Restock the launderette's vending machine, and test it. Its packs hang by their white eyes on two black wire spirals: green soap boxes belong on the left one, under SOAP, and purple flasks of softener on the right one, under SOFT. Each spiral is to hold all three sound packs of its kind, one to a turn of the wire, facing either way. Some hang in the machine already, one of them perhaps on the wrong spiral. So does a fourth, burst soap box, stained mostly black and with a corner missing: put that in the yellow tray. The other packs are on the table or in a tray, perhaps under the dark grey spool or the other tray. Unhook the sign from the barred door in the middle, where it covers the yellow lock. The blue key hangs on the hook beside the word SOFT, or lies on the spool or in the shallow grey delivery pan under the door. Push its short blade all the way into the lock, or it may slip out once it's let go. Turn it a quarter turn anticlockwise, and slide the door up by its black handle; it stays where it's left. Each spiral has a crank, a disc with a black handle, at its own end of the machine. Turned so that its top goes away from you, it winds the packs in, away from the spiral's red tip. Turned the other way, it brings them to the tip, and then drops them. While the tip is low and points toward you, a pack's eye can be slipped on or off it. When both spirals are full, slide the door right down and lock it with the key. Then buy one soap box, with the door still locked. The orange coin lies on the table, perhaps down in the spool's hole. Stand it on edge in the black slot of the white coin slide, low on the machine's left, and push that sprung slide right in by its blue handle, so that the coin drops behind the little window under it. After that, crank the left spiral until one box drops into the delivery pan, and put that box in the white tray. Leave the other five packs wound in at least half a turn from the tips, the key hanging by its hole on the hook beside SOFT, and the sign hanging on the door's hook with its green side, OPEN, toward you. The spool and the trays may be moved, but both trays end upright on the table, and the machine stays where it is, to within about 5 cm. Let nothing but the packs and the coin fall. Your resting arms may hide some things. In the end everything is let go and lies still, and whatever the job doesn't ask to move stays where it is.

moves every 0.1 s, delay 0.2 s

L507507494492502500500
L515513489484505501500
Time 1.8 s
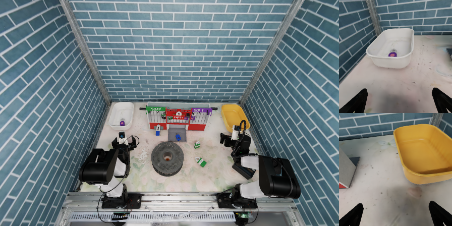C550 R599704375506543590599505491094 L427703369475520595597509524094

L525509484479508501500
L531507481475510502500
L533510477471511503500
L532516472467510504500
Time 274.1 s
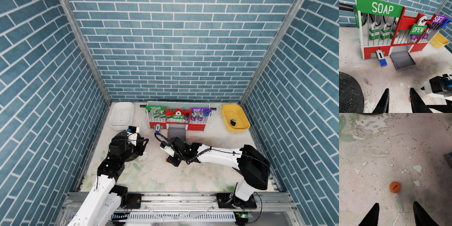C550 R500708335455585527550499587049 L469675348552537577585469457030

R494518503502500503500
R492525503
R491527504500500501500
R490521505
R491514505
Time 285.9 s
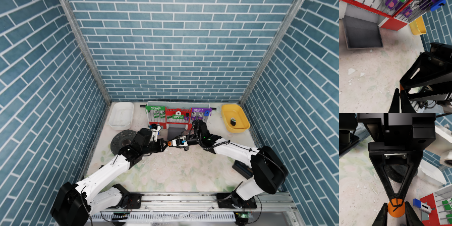C550 R500678342405533500483452586025 L500680343572552547567430475003

R499500500
L499498501
L499498501
L499498501
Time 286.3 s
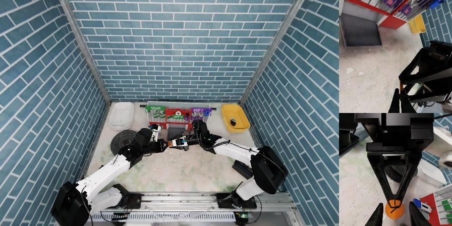C550 R500678342406533500484452586037 L501680343573552545566430474003

L499498501
L498499501
L498499501
R514497499499499500500 L498499501
R527493497498498500500 L499498501
R540489499498503501500
R545487499498506502500 L499498501
R538491497498506502500 L500498501
R534496501496510503500 L500497500
R533501504494515504500 L500497500
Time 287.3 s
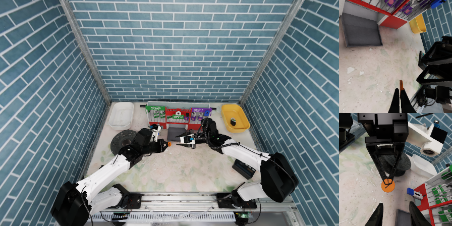C550 R514673345405531511494450587037 L500680343572552545567430474003

R536503505492519505500 L493498503502498503497
R537499510492523505500 L485498507503496506497
R537496514493524505500 L481503521506493512497
R537498515493525505500 L479507534509489516497
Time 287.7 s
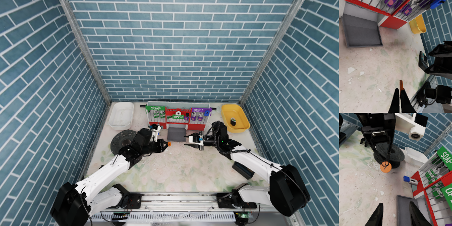C550 R524675345407529524510457590037 L499680343571553546568432474003

R525500511494518504500 L485509528507491513497
R526502511494518504500 L485516531507491515497
R529501512494520504500 L483516535508490517497
R537502514493524505500 L481516543510488519497
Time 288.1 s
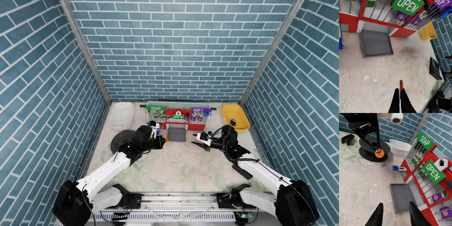C550 R533674348413528541530463588037 L495681350560557556578443474003

R539500514493525505500 L481514547512487520497
R540501514493526505540 L480511549514487519497
R540503514492526505540 L479510550514487520497
R541506513491526505537 L479508550515486520497
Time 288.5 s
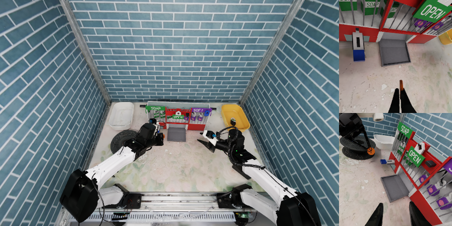C550 R544673352424526560552469580056 L490687361543563565590461479003

R541508512490526505517 L479507549515486520497
R542509512490526505509 L480507549515486519497
R542509511490526505500 L480507548515487519497
R542509511490527505500 L483512546514488516497
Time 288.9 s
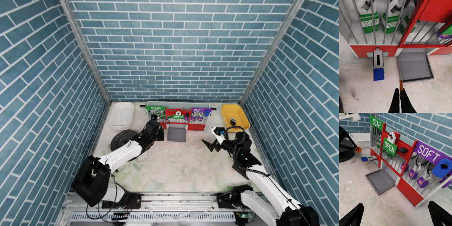C550 R556673356440526576572477565093 L486692374523561576597482485003

R542509511490527504500 L485518543512490514497
R543508510490527504500 L488526533508493510497
R544507511491527505500 L491530524504495506497
R545502511493527505500 L493519515503497503497
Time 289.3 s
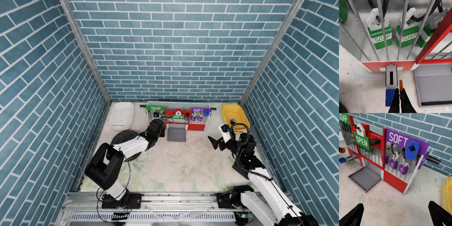C550 R568674359460531586588486546093 L483699385508557582600499491003

R542497511495525504500 L494510509503497501497
R531493509497519503500 L495504506503497500497
R527490510498517503500 L495504505502497500497
R524490509499515502500 L494507503
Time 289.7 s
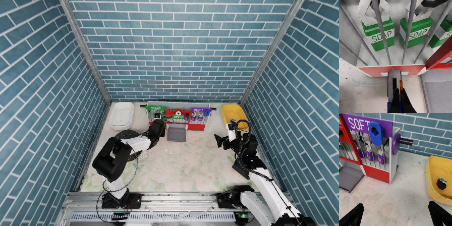C550 R580677361480537590597493525093 L483702388507556583600501492003

R524491509499514502500 L494508502
R521491508499512501500 L494508502
R517490507500510501500 L495508500
R514488507501509501500 L496506498
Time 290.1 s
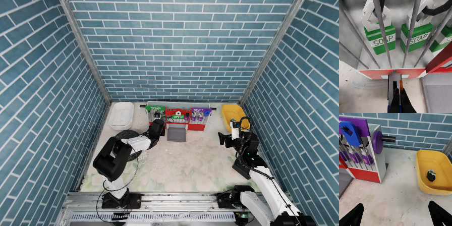C550 R586678363491541591599496511093 L482703390505554584600501493003

R513488507501508501500 L498504498
R514488508501508501500 L499504498
R514488508501508501500 L500502499
R512488507501507501500 L500502499
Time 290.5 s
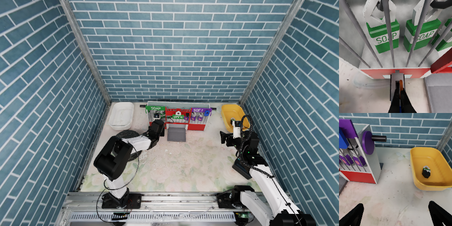C550 R588678364496542591600498506093 L481704390504555584600501494003

R509488506502505501500
R507488505502503500500
R505489504
R504489505
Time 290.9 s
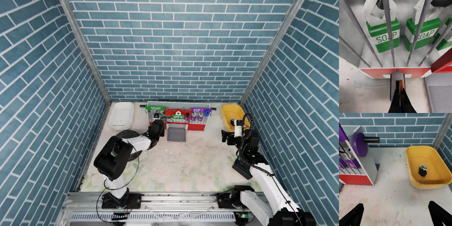C550 R590677365499543590600500501093 L481704389504555584600501494003

R504489505
R504488505503501499500
R503490504
R502493502
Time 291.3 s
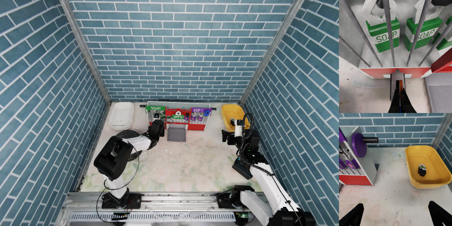C550 R591676365500542591600500501093 L481704389504555584600501494003

R501497501
R501497501
R501498501
R500498501
hold
hold
R499498501
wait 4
